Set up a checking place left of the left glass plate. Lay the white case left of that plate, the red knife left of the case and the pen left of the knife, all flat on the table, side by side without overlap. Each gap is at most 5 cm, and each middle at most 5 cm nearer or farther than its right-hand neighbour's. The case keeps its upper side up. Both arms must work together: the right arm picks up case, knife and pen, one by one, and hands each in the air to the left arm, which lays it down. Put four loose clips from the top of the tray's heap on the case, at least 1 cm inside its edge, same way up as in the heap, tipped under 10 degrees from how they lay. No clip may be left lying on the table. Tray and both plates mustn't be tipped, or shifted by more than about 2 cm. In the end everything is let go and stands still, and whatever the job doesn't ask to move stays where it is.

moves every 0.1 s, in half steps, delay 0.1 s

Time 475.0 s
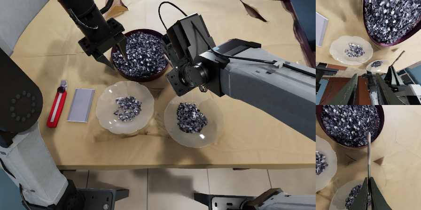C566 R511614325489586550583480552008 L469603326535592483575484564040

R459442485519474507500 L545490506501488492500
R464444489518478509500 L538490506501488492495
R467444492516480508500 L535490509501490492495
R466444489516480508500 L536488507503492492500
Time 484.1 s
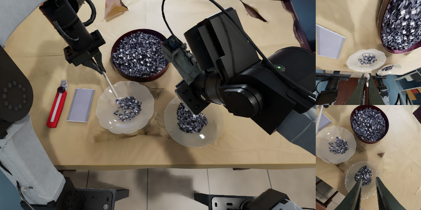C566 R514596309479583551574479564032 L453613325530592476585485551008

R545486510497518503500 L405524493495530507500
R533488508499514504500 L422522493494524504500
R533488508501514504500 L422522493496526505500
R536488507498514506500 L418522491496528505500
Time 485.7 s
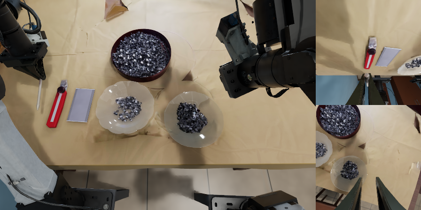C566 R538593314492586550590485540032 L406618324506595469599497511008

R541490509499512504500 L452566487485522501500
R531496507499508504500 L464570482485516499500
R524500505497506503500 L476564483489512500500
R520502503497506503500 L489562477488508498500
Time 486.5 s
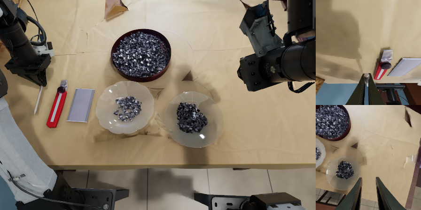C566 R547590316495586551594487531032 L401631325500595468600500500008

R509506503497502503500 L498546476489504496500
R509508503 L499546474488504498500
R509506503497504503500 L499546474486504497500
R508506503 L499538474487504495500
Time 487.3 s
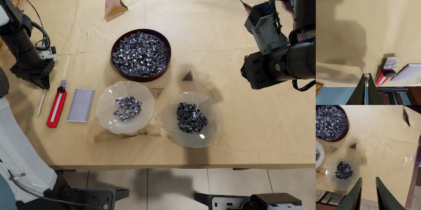C566 R549589316495586551595488530032 L400635325499595468600500498008

R502508501 L500526477489502496500
R502508501 L499522478491502497500
R502504501 L497514486494500498500
L496506494
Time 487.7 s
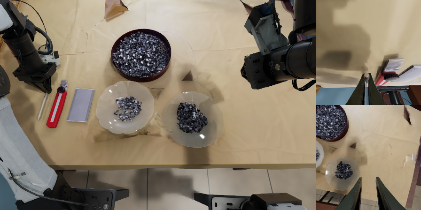C566 R549590316495586550595489529032 L401638323500593463600498497008

L496502499
hold
hold
hold
L500500500500500500514
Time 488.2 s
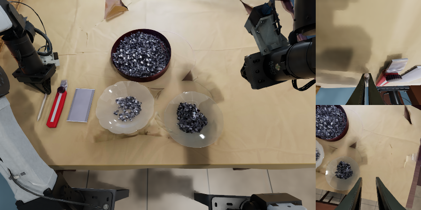C566 R549590316495587550595489529032 L400638322501593463600498497008

L500500500500500500511
L500500500500500500506
hold
hold
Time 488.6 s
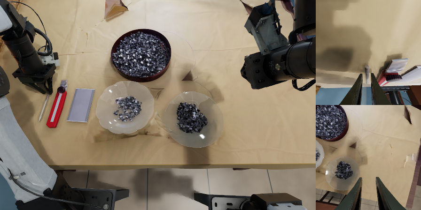C566 R549590316495587550595489529032 L400638322501593463600498497019

hold
L503470492
L505438487
L513406498510506502500
L517378523525510503500
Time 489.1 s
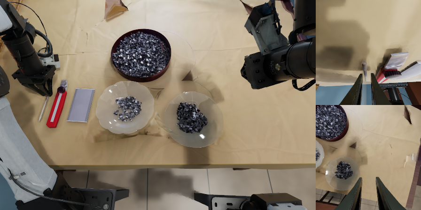C566 R549590316495587550595489529032 L402637319502591459600496497019

L538388548535512504500
L562416563537512503500
L585446565532514499500
L571464550525508496500
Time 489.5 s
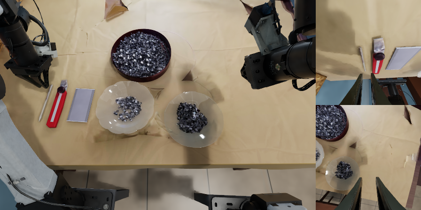C566 R549590316495587550595489529032 L406626323498594467600499491019

L571464543525504496500
L575462545527502497500
L589460548527504495500
L578462537524504494500
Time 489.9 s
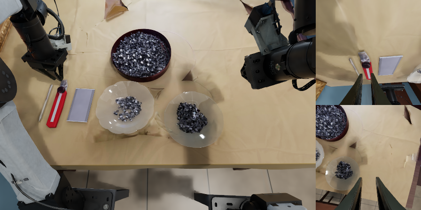C566 R549590316495587550595489529032 L416626330497597475599499485019

L578464537522504493500
L579464540524504494500
L592462546526506493500
L580460538522504493500
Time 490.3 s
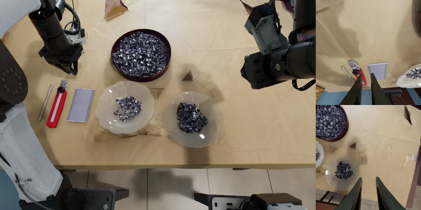C566 R549590316495587550595489529032 L426627336497598482598499481019

L578458537522504491500
L579458546527502491500
L591458555529504491500
L580456544524504492500
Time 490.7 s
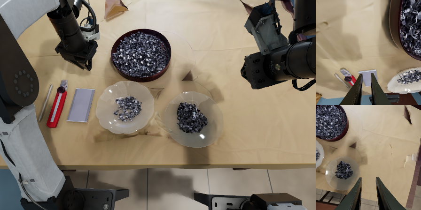C566 R549590316495587550595489529032 L437627341498599488597499477019

L580456549525504490500
L581460553525504490500
L586462555525506490500
L582470545519506490500
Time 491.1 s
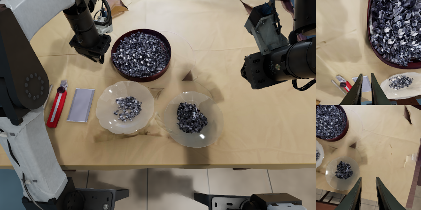C566 R549590316495587550595489529032 L449624349499600500596501472019

L567488537517506489500
L552500534515504488500
L544502527512504490500
L541508515508504490500
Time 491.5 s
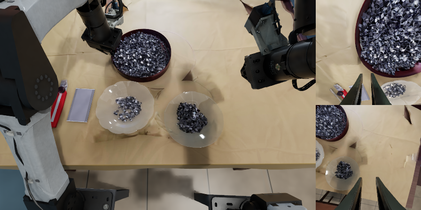C566 R549590316495587550595489529032 L455623354502600508595501470019

L539510510505504491500
L537512505503504492500
L535510504503504492500
L535510504503506492500
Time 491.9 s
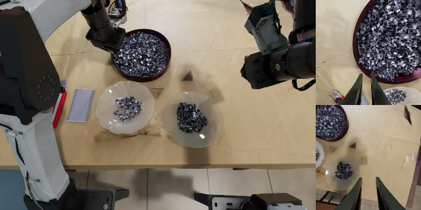C566 R549590316495587550595489529032 L457625357503599512595501468019

L537510505503506492500
L533506502500506494500
L529504496500504494500
L527500497500504494500
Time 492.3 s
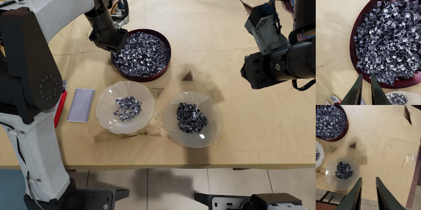C566 R549590316495587550595489529032 L459626358504599513595500467019

L525496496500504494500
L524492498500504494500
L524492498500504494500
L522492499
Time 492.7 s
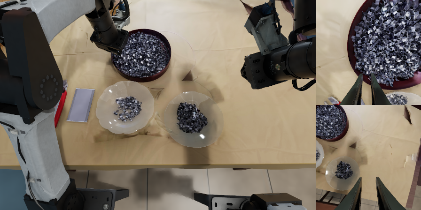C566 R549590316495587550595489529032 L460627358505599513594499467019

L515492501
L506492502
L501492503
L501492504
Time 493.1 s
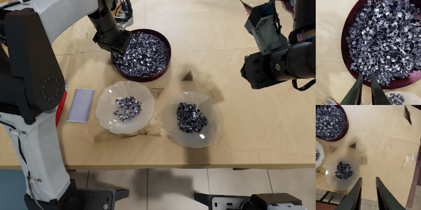C566 R549590316495587550595489529032 L462627357507599512594497465019

L501492504
L500492506
L499494504
L499496502
hold
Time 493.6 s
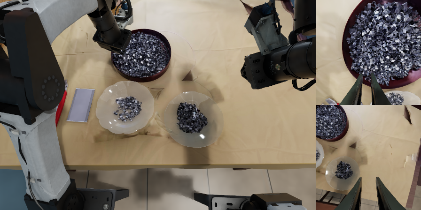C566 R549590316495587550595489529032 L462626358507599513594497465019

hold
L497506501502498501500
L497514503
L496520501500496500500
L494522493
L495528492
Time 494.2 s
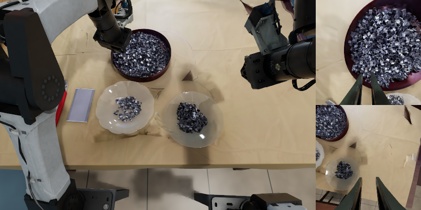C566 R549590316495587550595489529032 L463626359508599515594498466019

L494534493
L494538493495498502500
L495540492492498504500
L494540487492498504500
